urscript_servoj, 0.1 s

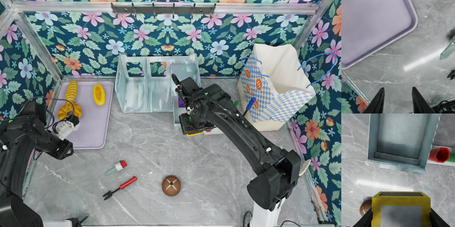R joints 33 112 111 -79 5 21, 350 -98 179, 18 1 -98, 21 -98 3, 64. L joints 17 85 72 -68 9 43, 277 368 142, 15 -7 -99, -47 -88 -1, 39. Camera -5 -2 853, 53 -1 -85, 0 -100 1
servoj([0.5685, 1.9513, 1.9406, -1.3832, 0.0864, 0.3581]) # right
rq_move(80) # right
servoj([0.2909, 1.4792, 1.2543, -1.1833, 0.1515, 0.7570]) # left
rq_move(147) # left

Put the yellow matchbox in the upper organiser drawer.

servoj([0.5196, 2.0216, 2.0794, -1.4059, -0.0587, -0.0807]) # right
rq_move(110) # right
rq_move(145) # left
